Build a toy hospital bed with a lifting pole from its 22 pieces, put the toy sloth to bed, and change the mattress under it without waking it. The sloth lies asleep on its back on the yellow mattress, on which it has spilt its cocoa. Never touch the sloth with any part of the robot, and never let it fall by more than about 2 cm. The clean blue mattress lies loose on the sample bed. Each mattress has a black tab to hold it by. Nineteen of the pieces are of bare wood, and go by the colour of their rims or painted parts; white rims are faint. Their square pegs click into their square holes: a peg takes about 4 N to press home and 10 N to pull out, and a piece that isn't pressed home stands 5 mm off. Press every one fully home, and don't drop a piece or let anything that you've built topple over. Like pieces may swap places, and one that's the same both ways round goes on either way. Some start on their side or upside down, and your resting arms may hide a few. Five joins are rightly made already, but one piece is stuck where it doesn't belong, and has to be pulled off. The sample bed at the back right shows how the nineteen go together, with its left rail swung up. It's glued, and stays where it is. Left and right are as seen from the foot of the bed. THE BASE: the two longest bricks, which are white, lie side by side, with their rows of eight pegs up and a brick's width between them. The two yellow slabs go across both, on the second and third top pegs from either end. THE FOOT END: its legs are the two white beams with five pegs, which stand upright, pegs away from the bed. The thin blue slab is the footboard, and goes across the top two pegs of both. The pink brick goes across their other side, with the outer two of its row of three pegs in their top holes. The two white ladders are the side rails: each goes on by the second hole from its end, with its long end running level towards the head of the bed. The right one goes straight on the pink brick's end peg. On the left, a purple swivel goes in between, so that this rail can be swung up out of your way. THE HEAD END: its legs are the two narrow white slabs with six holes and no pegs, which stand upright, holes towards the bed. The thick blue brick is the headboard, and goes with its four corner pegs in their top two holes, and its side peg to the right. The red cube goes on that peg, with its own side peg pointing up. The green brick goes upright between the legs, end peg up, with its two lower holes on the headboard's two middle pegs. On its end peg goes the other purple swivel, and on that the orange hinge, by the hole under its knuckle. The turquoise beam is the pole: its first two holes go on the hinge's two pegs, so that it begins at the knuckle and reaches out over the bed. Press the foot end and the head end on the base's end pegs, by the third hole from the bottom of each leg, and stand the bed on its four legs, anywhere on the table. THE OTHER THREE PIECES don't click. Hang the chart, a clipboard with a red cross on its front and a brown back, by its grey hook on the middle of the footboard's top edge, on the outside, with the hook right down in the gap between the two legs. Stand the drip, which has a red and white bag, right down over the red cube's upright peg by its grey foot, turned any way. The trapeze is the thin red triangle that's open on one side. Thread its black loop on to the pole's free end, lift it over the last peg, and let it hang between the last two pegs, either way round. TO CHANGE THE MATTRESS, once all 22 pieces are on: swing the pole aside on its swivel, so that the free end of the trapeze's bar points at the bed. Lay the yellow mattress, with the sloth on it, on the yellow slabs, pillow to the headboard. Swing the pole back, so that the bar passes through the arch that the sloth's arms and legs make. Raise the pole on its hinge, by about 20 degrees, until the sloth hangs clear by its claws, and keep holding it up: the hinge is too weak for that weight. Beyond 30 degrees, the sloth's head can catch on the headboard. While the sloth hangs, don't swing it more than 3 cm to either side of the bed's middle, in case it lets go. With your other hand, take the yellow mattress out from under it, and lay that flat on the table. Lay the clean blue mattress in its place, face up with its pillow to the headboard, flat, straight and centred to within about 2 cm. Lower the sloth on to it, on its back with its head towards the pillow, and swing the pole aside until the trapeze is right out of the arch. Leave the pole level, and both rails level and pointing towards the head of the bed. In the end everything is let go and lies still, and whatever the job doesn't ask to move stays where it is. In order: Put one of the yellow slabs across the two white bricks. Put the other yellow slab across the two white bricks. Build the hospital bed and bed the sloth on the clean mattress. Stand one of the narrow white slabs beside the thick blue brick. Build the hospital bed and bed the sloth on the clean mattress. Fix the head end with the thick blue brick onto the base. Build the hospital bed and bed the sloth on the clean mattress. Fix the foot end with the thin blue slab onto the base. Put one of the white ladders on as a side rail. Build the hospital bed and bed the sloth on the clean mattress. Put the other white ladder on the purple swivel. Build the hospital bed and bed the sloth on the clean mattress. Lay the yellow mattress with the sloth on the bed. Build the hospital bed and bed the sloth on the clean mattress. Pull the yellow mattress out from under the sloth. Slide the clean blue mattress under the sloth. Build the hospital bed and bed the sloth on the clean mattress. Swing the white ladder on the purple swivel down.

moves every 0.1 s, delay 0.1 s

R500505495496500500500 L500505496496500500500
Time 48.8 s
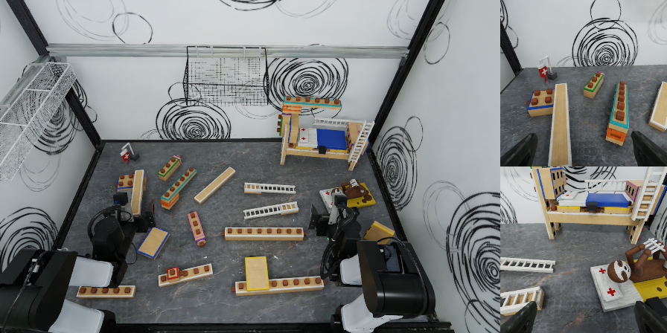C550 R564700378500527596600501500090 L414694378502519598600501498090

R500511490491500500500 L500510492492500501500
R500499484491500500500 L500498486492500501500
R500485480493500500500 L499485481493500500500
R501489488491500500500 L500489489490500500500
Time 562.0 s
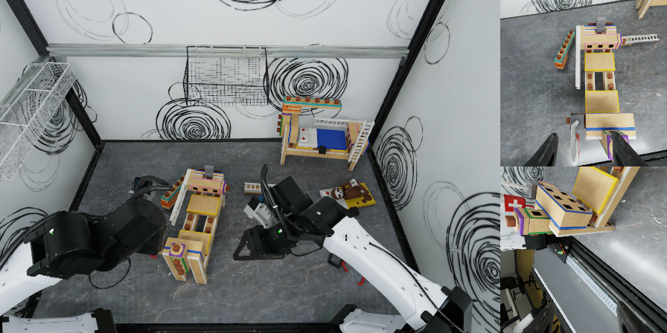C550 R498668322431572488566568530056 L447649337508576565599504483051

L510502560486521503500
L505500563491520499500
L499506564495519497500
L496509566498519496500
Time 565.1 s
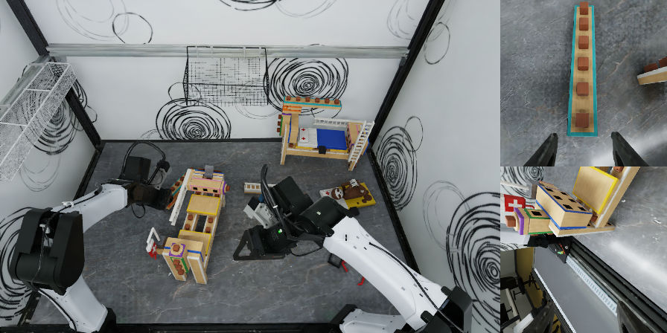C550 R498668322431572488566568530056 L430708391519585549592501462052

hold
hold
hold
L500507504501500500500
L501513508503500500500
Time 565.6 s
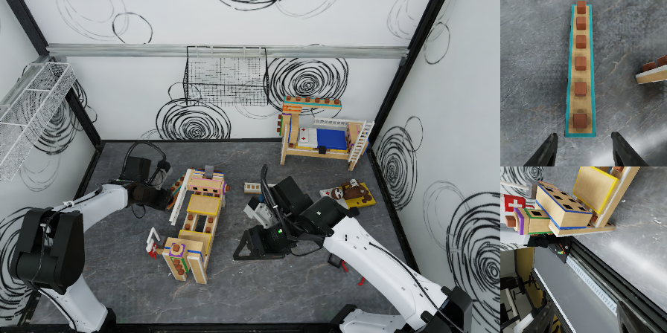C550 R498668322431572488566568530056 L430708391520585548592501461052

L501517508
L501516507
L502513508
L502510508502500500500
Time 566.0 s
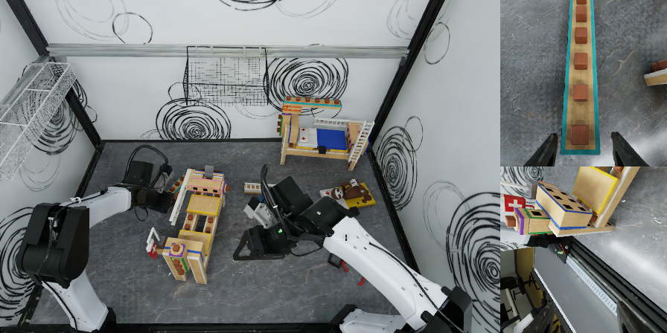C550 R498668322431572488566568530056 L430714392520585549592501461052

L502510506
L502508504
L502507503
L502507502500500500500
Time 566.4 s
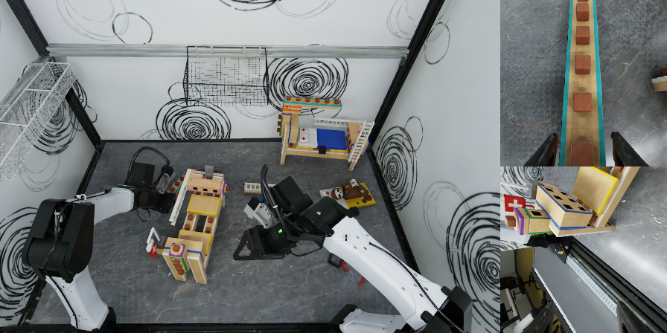C550 R498668322431572488566568530056 L431717394520585550592501461052

L502509502
L502509501
L502509500499500500500
L502505500
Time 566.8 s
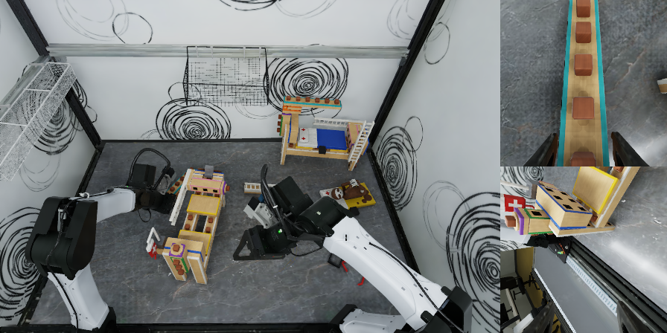C550 R498668322431572488566568530056 L431719394520585549592501461052

L502503500
L502501500
L502501500
L502501500
L502501500
L502501500
L502501500
hold
L501501500499500500460
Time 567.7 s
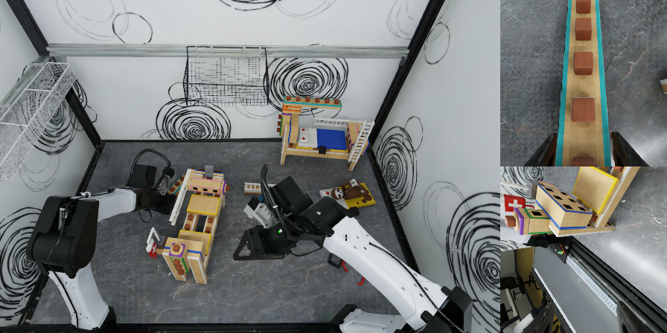C550 R498668322431572488566568530056 L431720394520585549592501461052

L500500500500500500460
L500499500500500500467
L500499500500499500469
L501499500500500500469
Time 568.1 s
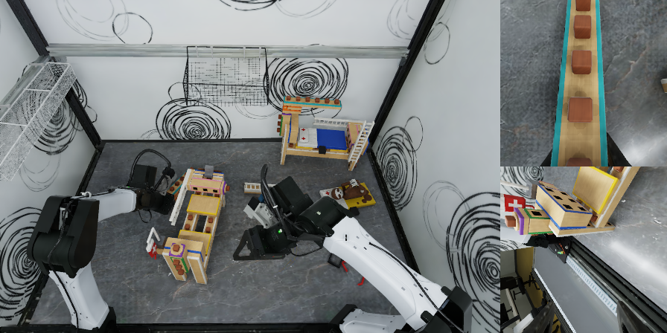C550 R498668322431572488566568530056 L431720394520585549592501461032

L500499501500500500469
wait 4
L500496498498500500490
L500492496497499501490
L500484494496499501490
L499476494496500501490
L499466492496500501490
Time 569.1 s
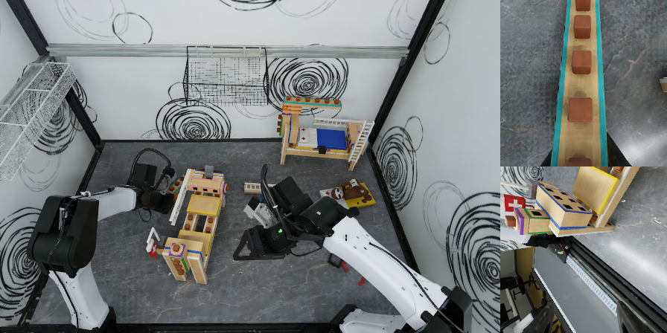C550 R498668322431572488566568530056 L431719394520586547592500461032

L499457492497500501490
L499445495
L500436500501499500490
L499428501501499500490
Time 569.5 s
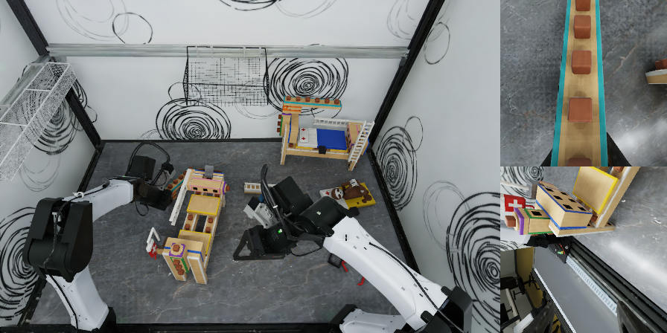C550 R498668322431572488566568530056 L430712392519589541592498461032

L499425499500498500490
L504423489500495501490
L508422479499493502490
L519428465499491503490
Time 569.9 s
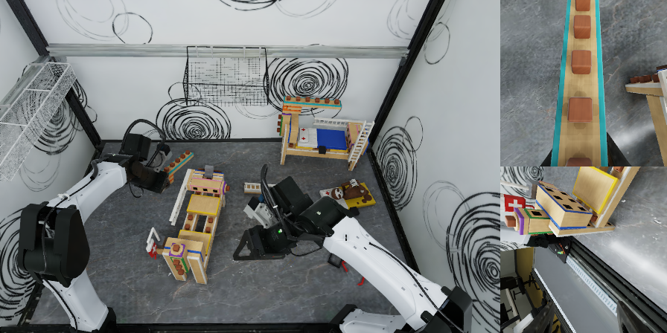C550 R498668322431572488566568530056 L431692395518589542593499462032

L526433458500489503490
L529444448501487503490
L528451444502485503490
L523456441504484503490
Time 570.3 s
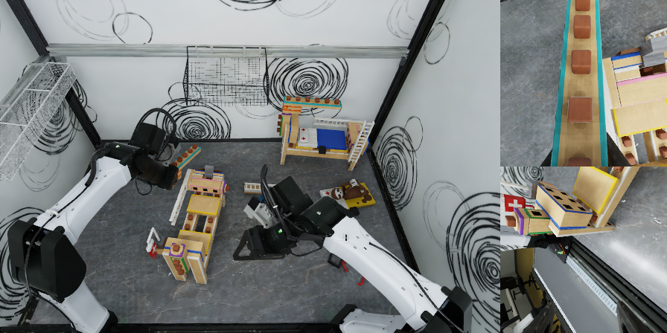C550 R498668322431572488566568530056 L444676384514590542594501466032

L519458441506483503490
L513459440509482502490
L508462439511481501490
L501464437514481500490
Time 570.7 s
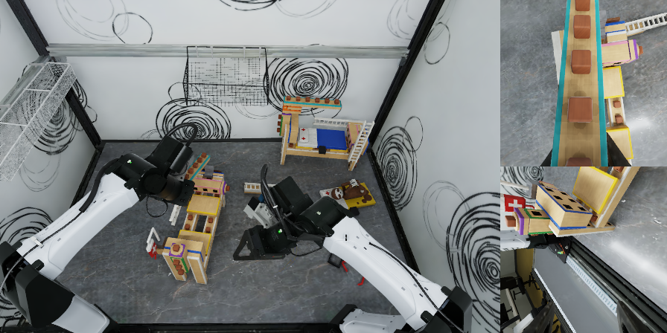C550 R498668322431572488566568530056 L456666365509589545596505473032

L495468436516481499490
L488472438517483496490
L484473442518485494490
L480476451518488491490
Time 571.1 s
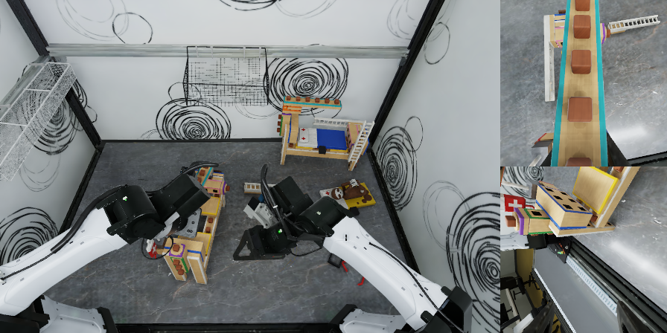C550 R498668322431572488566568530056 L462658342508582556598505479032

L480478459518490489490
L479492477514492492490
L480504491511492496490
L483505503508492499490
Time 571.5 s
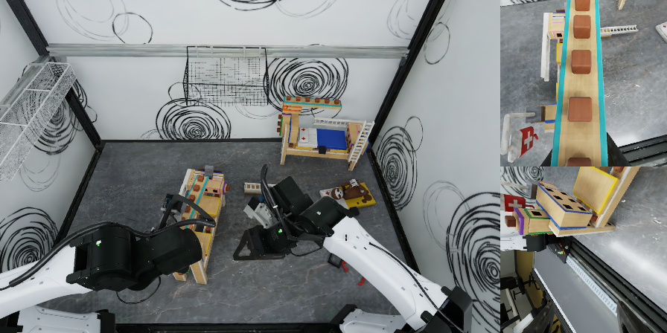C550 R498668322431572488566568530056 L461656327515575565598498480032

L489498506507494499490
L493490506507496497490
L492490506507496498490
L491490505506497498490
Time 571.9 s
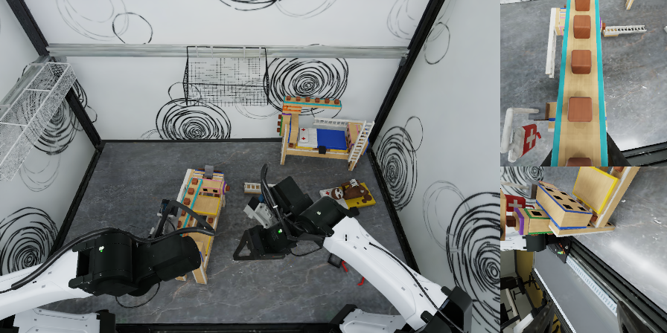C550 R498668322431572488566568530056 L460658327512574566599499483032

L491491505506497499490
L491491505506497499490
L491491504506497499490
L491491504506497499490
L491491504506497499490
L490491505506497499490
L490491505506497499490
L491492504505497500490
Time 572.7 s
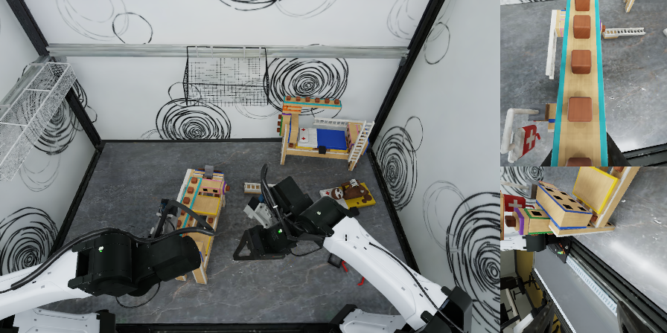C550 R498668322431572488566568530056 L460658327512573567599498484032

L492493504505498500490
L493494503504498500490
L493494503504498500490
L493494503504498500490
L493494503504498500490
L493494503504498500490
L493494503504498500490
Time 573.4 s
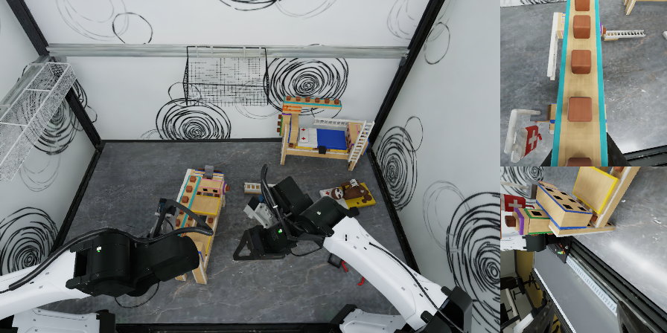C550 R498668322431572488566568530056 L459657328512572568599498485032

L494495502504498500490
L495497501
L496499501
L497501501
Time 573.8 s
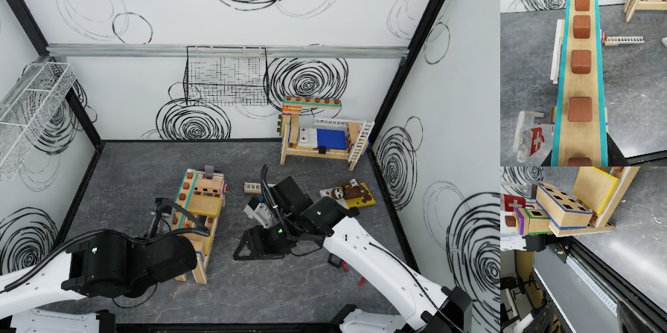C550 R498668322431572488566568530056 L458656328512570571599497486032

L497501500
L498502500
L500504499
L502506498501500501490
L502505498
L501506499
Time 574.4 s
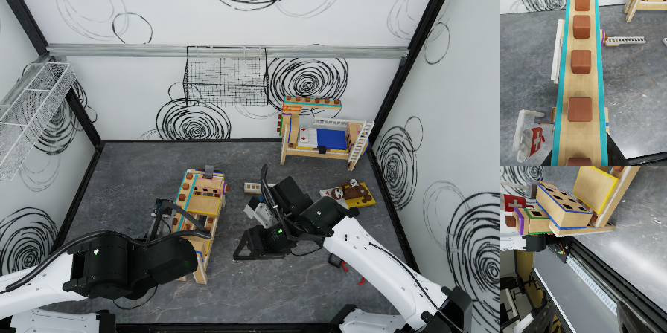C550 R498668322431572488566568530056 L458657328511569571599498486032

L501505501
L501506501
L501504500
L500503500500500500490
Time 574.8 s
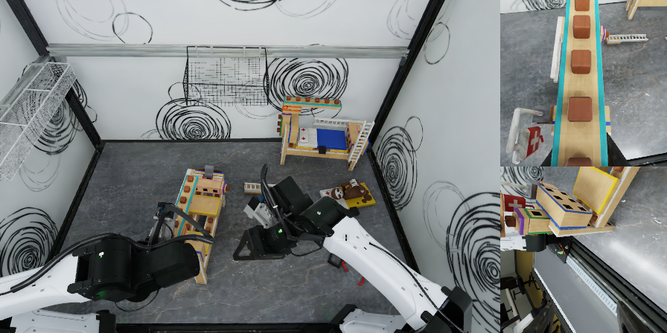C550 R498668322431572488566568530056 L458659328511569571599499486032

hold
L500502500
L500502500
hold
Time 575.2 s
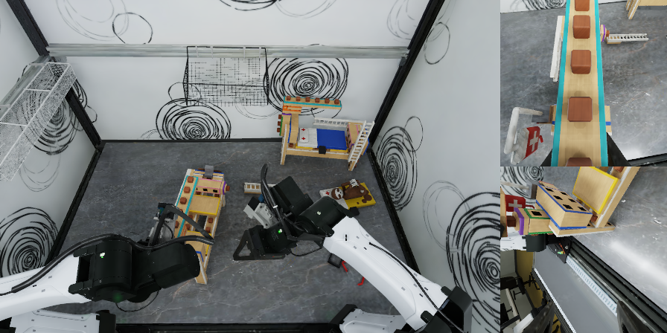C550 R498668322431572488566568530056 L458659328510570571599499486032

hold
hold
hold
hold
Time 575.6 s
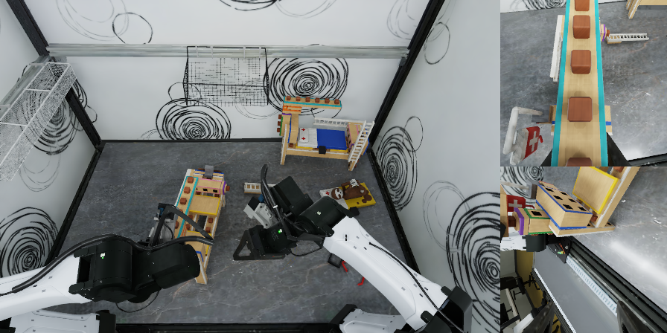C550 R498668322431572488566568530056 L458659328511570571599499486032

hold
L501500501
L501502501500501499490
L501504500
L500507499
L499509499
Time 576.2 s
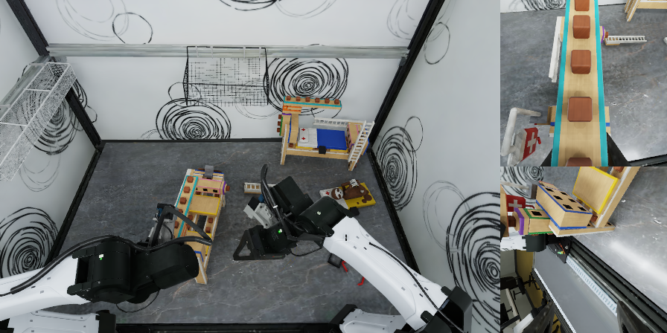C550 R498668322431572488566568530056 L458659328512568572599497486032

L497510500498501503490
L499508500499501502490
L500506501
L502507501499502501490
